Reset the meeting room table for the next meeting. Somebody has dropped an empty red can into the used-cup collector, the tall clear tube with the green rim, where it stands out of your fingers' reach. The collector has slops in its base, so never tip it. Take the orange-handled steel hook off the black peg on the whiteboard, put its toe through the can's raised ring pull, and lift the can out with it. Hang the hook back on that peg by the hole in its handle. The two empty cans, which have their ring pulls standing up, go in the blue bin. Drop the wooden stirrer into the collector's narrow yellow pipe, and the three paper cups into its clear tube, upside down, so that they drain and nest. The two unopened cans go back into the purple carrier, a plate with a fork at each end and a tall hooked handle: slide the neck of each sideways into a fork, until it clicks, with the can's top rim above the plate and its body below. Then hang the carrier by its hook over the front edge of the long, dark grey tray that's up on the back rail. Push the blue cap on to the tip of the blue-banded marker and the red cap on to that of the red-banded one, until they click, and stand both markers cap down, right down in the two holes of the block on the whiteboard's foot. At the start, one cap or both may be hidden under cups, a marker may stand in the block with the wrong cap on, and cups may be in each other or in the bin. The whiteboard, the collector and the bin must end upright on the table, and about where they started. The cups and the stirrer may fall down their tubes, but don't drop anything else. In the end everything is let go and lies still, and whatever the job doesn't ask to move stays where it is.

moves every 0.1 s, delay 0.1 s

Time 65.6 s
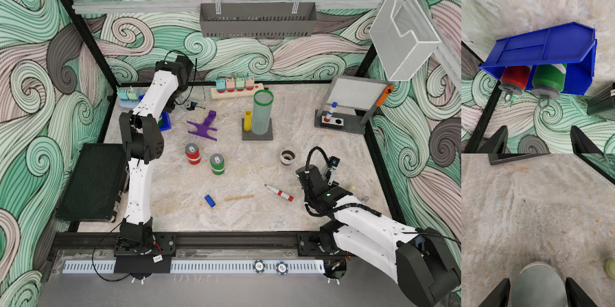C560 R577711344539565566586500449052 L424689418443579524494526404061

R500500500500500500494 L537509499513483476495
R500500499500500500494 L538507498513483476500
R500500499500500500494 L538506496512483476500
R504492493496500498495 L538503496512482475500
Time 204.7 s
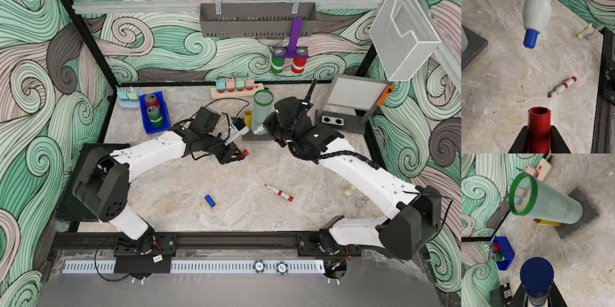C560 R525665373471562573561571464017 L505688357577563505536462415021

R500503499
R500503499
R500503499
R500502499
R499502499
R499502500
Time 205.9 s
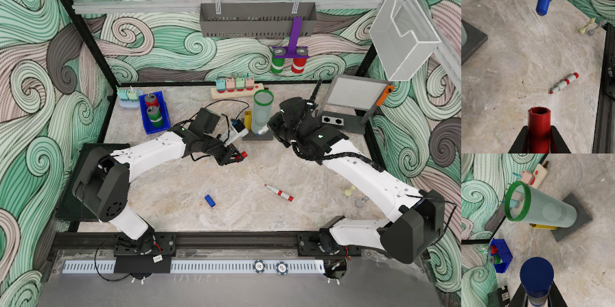C560 R533665372474562574560571463017 L502692356573568504538464415021

R505506491499496501490 L460523505509496520490
R496510494497496500490 L462518506510496518490
R496512495497496500490 L460516506511497518490
R496510496497497500490 L458516507512497519490
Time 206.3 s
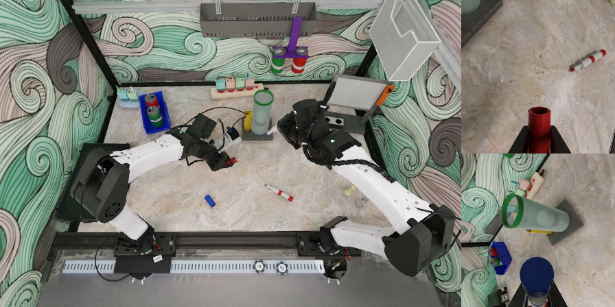C560 R536664371474561575560571464017 L492700356561579509546475415021

R496510496497497500490 L463513508511497516490
R497508497 L465514508511497516490
R498506498 L466515509512497515490
R499504499 L472520509510497512490
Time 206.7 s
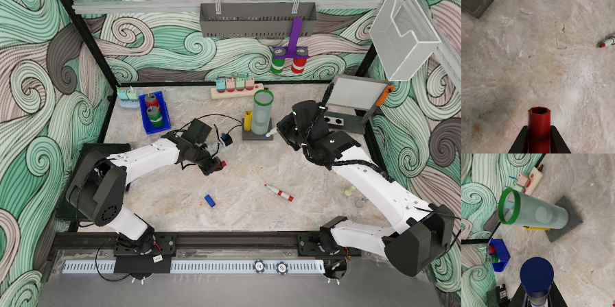C560 R535666370472562573561570463017 L482707356548587515551487415021

L480520510510498508490
L489514512509499505490
L493511511507499503490
L495510510505499503490
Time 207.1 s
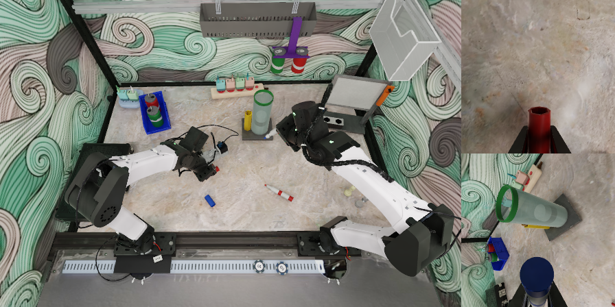C560 R535667370471563572561570463017 L477714355542589519552493415021

L494511507504499503490
L494510506503499503490
L495509505503500503490
L495508506502500503490
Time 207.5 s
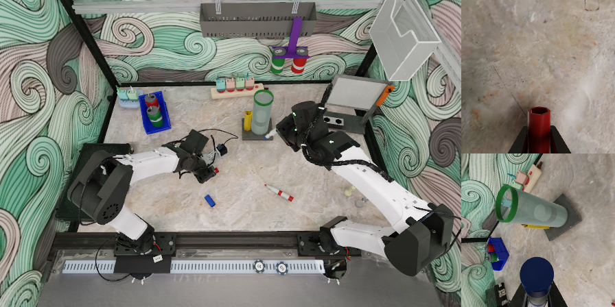C560 R535667370472563572561570463017 L477717355541589518553493415021

L495508505502500503490
L494509504502499503490
L495506504502499503490
L495503505503499502490
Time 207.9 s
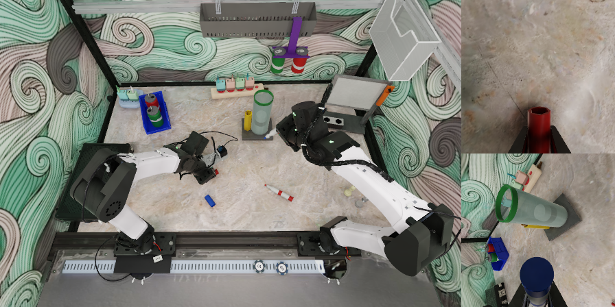C560 R535667370472563572561570463017 L476720354540590517553493415021

L496501507503499502490
L496500507503499502490
L496500507503499502490
L496500506503499502490
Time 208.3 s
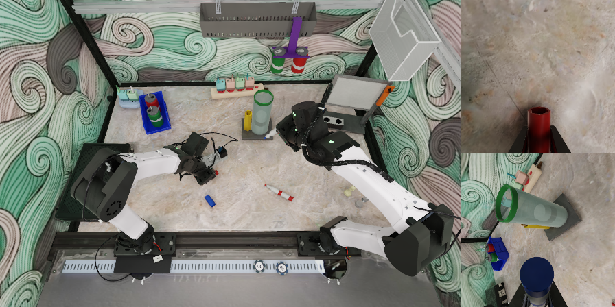C560 R535667370472563572561570463017 L476720355540590518553493415021

L497500506503500502490
L498500504
L499500502
hold
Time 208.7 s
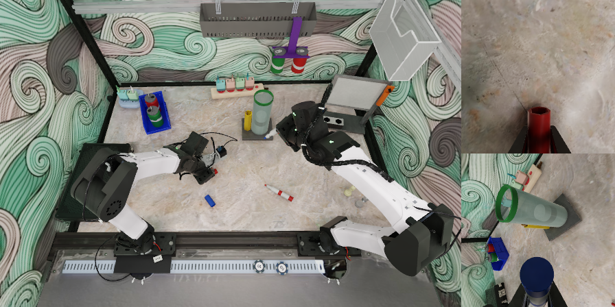C560 R535667370472563572561570463017 L475720356538590520553496415021

hold
hold
hold
L501500500500500500520
L501500500500500500520
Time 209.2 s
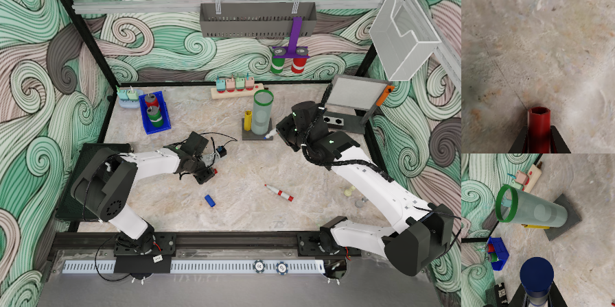C560 R535667370472563572561570463017 L475720356538590520553497415022

L501500500500500500517
hold
hold
hold
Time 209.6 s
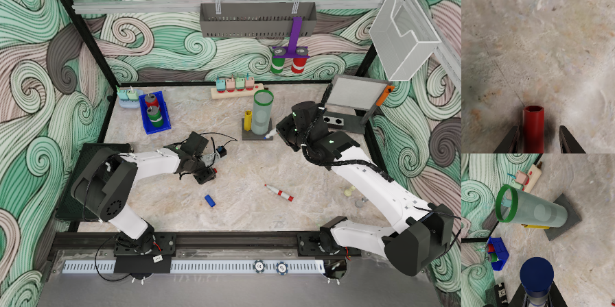C560 R535667370472563572561570463017 L475720356538590520553497415039

hold
hold
L499490494498503500500
L497481489496506501500
L499470488498513500500
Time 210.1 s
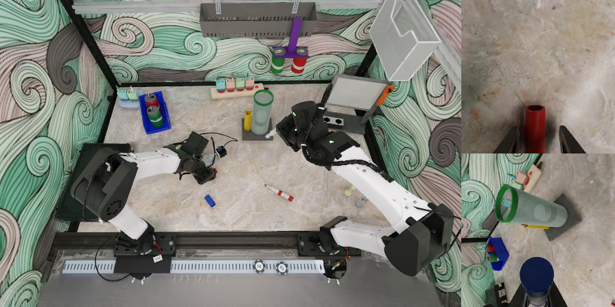C560 R535667370472563572561570463017 L474720355537591518552496415039

L502461490501518497500
L501468487501523496500
L498480482500526497500
L496491477498528498500
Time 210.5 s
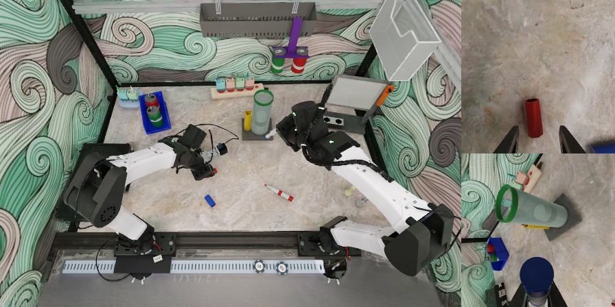C560 R535667370472563572561570463017 L475711354541590514536498407039

L496493476498529497500
L497491478498530496500
L498489479499530496500
L499490478498530496500
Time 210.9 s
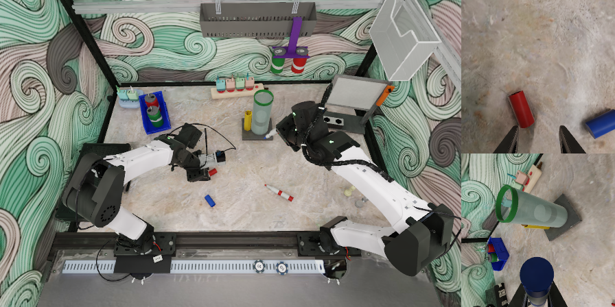C560 R535667370472563573561570463017 L473711350544590503511498401039

L498493476497530496500
L497495476496530496500
L496495475496530496500
L496494475496529496500
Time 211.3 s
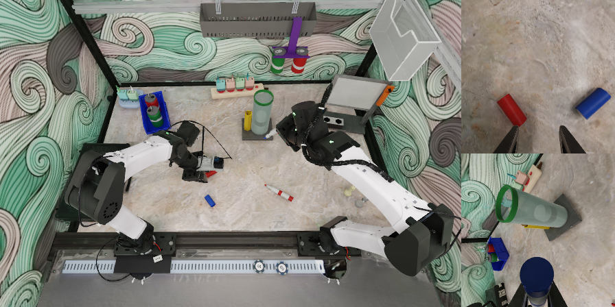C560 R535667370472563573561570463017 L473710347544590493487498401039

L496493475496529496500
L496493475496529496500
L496493475495529496500
L496493474495528497500
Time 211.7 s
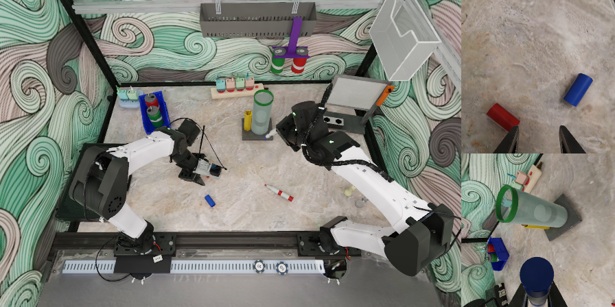C560 R535667370472563573561570463017 L472709343541589481457500410039

L496493474494526497500
L497493476494521497500
L496493477494520497500
L496493477494520497500
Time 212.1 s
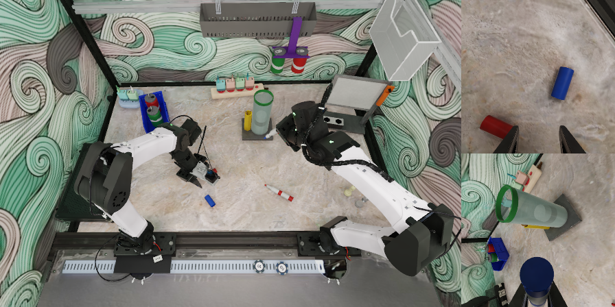C560 R535667370472563573561570463017 L471709340536589473438501421039

L497493477493518498500
L498493478493518498500
L499493479493518499500
L499494481493513499500
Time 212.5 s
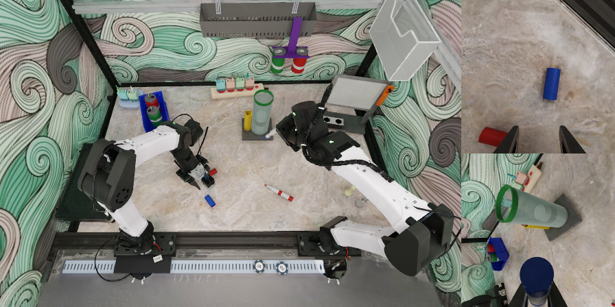C560 R535667370472563573561570463017 L471708338533589467425502433039

L498494483493508500500
L496494484493504501500
L496494485493502501500
L497495486494502501500
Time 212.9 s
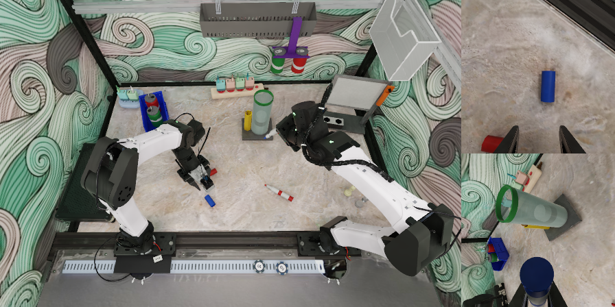C560 R535667370472563573561570463017 L471708337531588465422503438039

L497495486494501501500
L497495487494501501500
L498496490495500501500
L500496494497500500500
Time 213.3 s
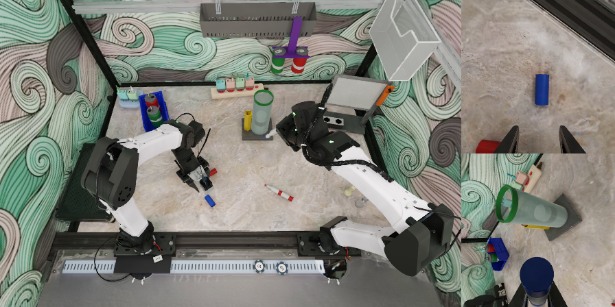C560 R535667370472563573561570463017 L470708334529587461421499439039

L501497497
L502498499
hold
hold
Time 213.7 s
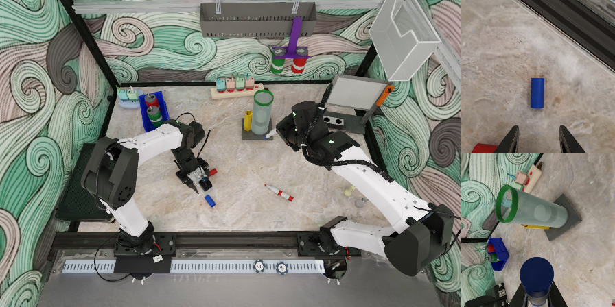C560 R535667370472563573561570463017 L470707333529587459421498439039

hold
hold
L507508502502499498500
L513516503504499497500
L515524499504499497500
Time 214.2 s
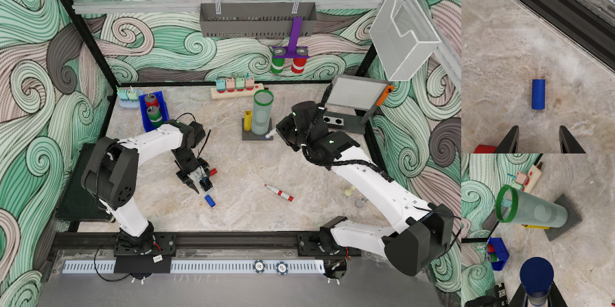C560 R535667370472563573561570463017 L472708333530587460420501440039

L513529495
L511528496
L508524496500498500500
L505520496
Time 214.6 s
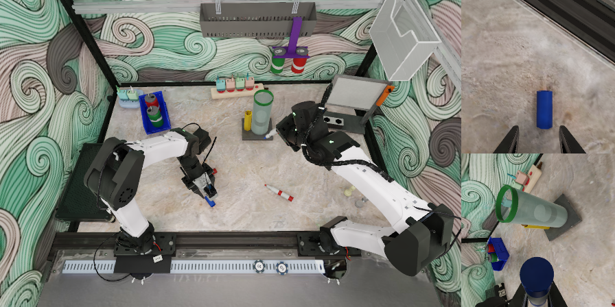C560 R535667370472563573561570463017 L475714331531587461420502441039

L502517494499499501500
L501515493
L501515494498499502500
L500514493498499502500
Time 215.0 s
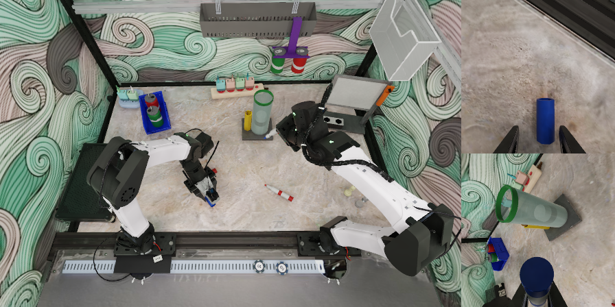C560 R535667370472563573561570463017 L476717329530587461419502441039

L499514493498499502500
L498513493498498502500
L498511495498498502500
L499510497
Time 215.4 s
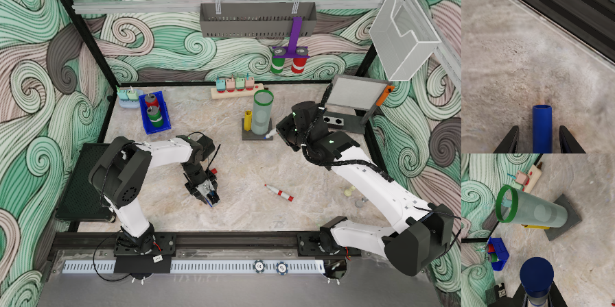C560 R535667370472563573561570463017 L476719327529587460419500442039

L499509498
L499508498
L498507498
L498507498
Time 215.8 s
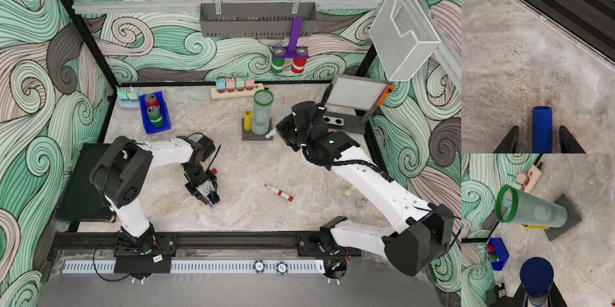C560 R535667370472563573561570463017 L476720327529587459419500441039

L498506498
L499504499
hold
hold
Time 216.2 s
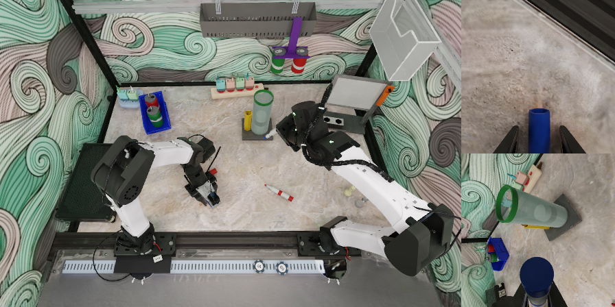C560 R535667370472563573561570463017 L476721327529586459420499440039

hold
hold
hold
R496505502498497507490 L500500500500500500460
R492511503495493513490 L500500500500500500460
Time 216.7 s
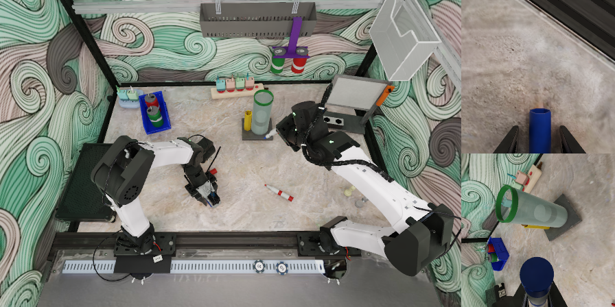C560 R535667370471562572561571464017 L476721327529586459420499440019

R492520505491490518490 L500500500500500500481
R491525506489488521490 L500500499500500500481
R491528507488488523490 L500500499500500500481
R491527506488488523490
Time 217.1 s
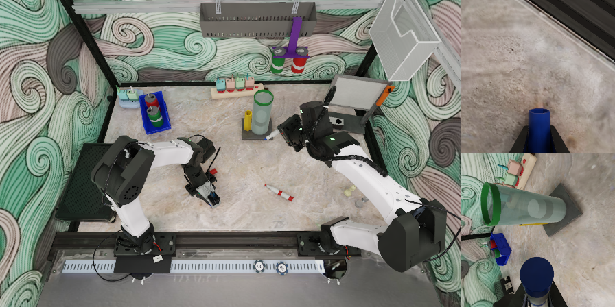C560 R537676373459565564551575458017 L476721327529586459420499440019

R493525507489489523490 L500485498498497501490
R494524508490490523490 L499471496495494502490
R496527508489494521490 L508462505495487502490
R497529507488497519490 L517456517496481500490
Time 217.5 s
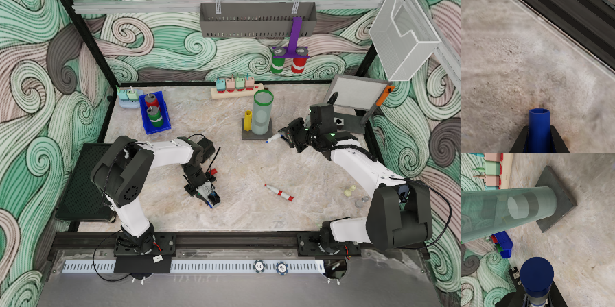C560 R540688377445564553539577449017 L476718326529586457423494437019

R494517503492498514490 L515466516498484499490
R480506491496495510490 L515475515496482500490
R467497481499493507490 L516480513494480501490
R470495482499493506490 L514483513496484500490
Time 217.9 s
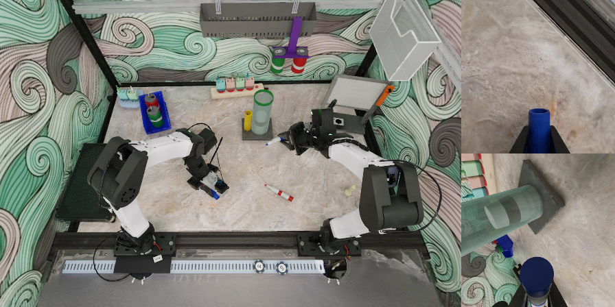C560 R538695377439563548533575443017 L481711331535585460435492425019

R481492488500496505490 L518483516496482500490
R493490497501499504490 L520485518495480500490
R496492498501499504490 L524484523495476500490
R497493497500499503490 L527484527495474500490
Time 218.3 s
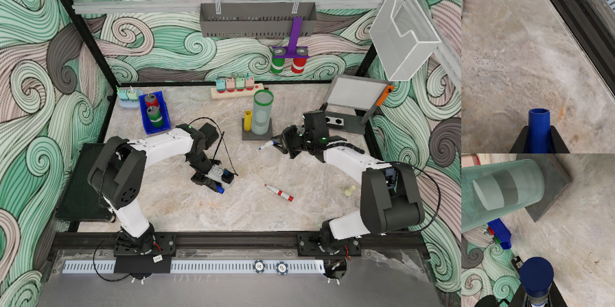C560 R533695374436562546534576444017 L485707335541583463450487414019

R497494496500499503490 L528484527494473500490
R497495496 L529483528494473499490
R498497497 L528483528495473499490
R499499498 L528483529495473499490
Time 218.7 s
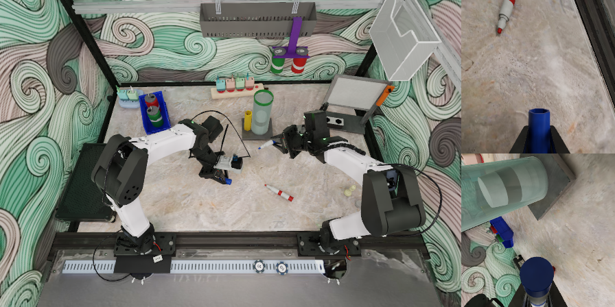C560 R533693374435560546532577445017 L492704342548582469474480405019

L529483529495473499490
L529483530495473499490
L529483531496473499490
L528483531496473500490
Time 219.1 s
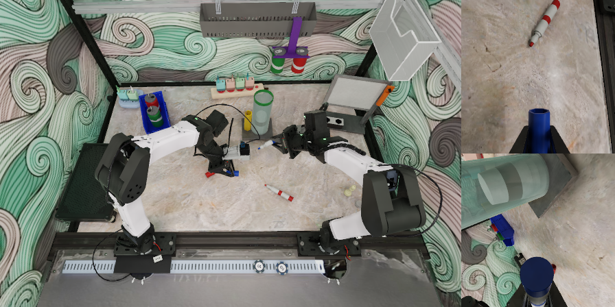C560 R532693374434560545532577445017 L498701348554581476500471404019

L527483532497472500490
L526484534498472501490
L524484534499473501490
L522485533500475501490
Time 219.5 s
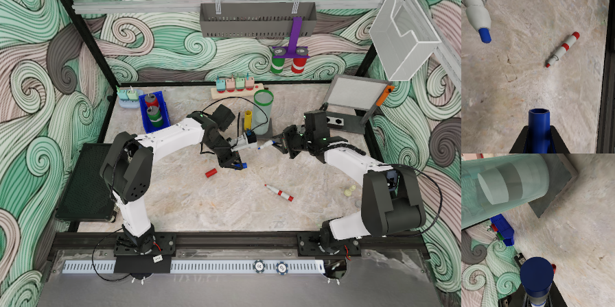C560 R532693373434560545532577445017 L505698353557580483524464410019

L519487530501478501490
L513489524503485500490
L512490522504489499490
L512489521505492499490
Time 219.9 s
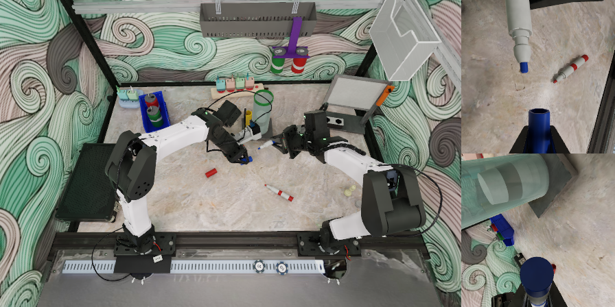C560 R532693373434560545532577445017 L508697357557581488538461416019

L514488522506493498490
L514487521507494498490
L513488519507494498490
L513488520507494498490
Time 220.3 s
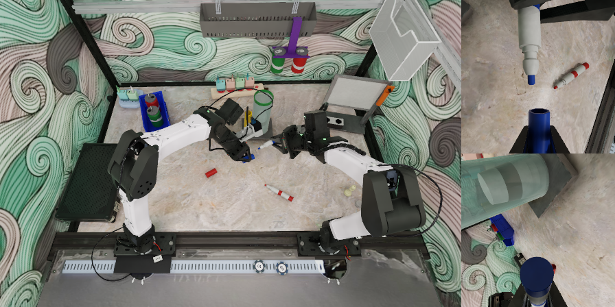C560 R532693373434560545532577445017 L510696358558581490543460419019

L512488519507495498490
L510489519508496498490
L508490517508497498490
L507491516508498498490
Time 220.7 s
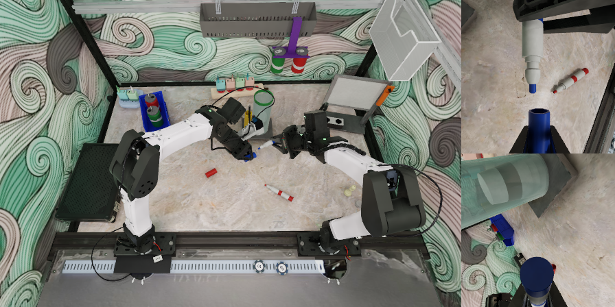C560 R532693373434560545532577445017 L512695359558581491545459421019

L507491516508498498490
L507490516508499498490
L507491514507499498490
L505494509505499499490
